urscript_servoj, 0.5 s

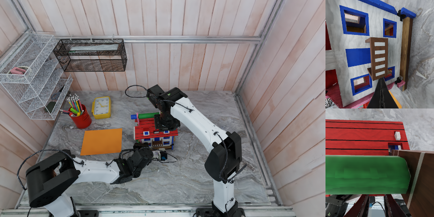R joints 38 110 111 -83 5 31, 315 -84 200, 17 1 -99, 9 -100 0, 26. L joints -59 99 42 18 -40 56, 298 13 91, 87 -19 -46, -47 -3 -88, 2. Camera -124 -62 877, 64 -1 -77, -1 -100 0
servoj([0.6670, 1.9171, 1.9381, -1.4533, 0.0932, 0.5368]) # right
rq_move(185) # right
servoj([-1.0220, 1.7234, 0.7362, 0.3207, -0.7047, 0.9732]) # left
rq_move(251) # left

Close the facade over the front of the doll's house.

rq_move(215) # right
servoj([-1.0162, 1.7361, 0.7486, 0.3267, -0.6911, 0.9846]) # left
